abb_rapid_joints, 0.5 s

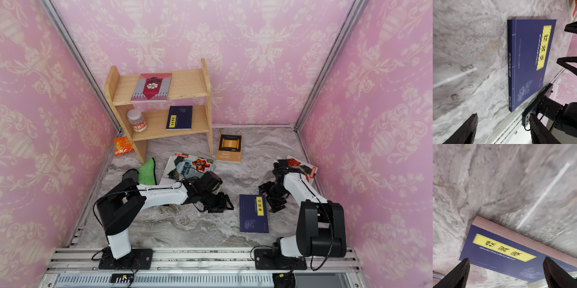R joints -3 82 48 -56 -13 62, 221 -280 51, 1 22 -97, -90 -41 -10, 77. L joints -54 107 62 -11 30 -56, 187 -98 55, -11 -68 -72, -7 -72 69, 59. Camera -123 -57 885, 64 0 -77, 0 -100 0
T_ROB_R: MoveAbsJ [-2.7,82.1,47.8,-55.5,-13.4,62.0], vmax, fine, tool0;
T_ROB_R: g_MoveTo 77.4;
T_ROB_L: MoveAbsJ [-53.9,107.1,62.2,-11.2,29.5,-56.3], vmax, fine, tool0;
T_ROB_L: g_MoveTo 59.4;

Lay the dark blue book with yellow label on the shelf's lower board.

T_ROB_R: MoveAbsJ [-18.2,77.7,41.0,-59.9,-22.5,76.2], vmax, fine, tool0;
T_ROB_L: MoveAbsJ [-57.1,115.9,72.3,-10.2,27.7,-58.4], vmax, fine, tool0;
T_ROB_L: g_MoveTo 59.9;
